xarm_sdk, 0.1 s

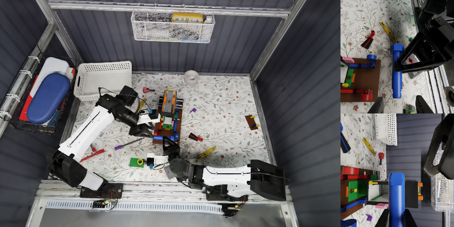R 200 1 190, 89 42 -16, 18 -1 98, 18. L 218 60 237, -20 -71 -67, -98 9 19, 39. Camera -100 -15 981, 48 -1 -88, 2 -100 2
right.set_servo_cartesian([199.6, 0.5, 189.8, 99.1, -5.0, 114.7])
right.set_gripper_position(162)
left.set_servo_cartesian([217.8, 59.5, 237.1, 164.4, -45.5, -84.0])
left.set_gripper_position(360)

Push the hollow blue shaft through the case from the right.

right.set_servo_cartesian([200.7, 2.1, 203.4, 97.3, -7.6, 114.3])
right.set_gripper_position(0)
left.set_gripper_position(351)
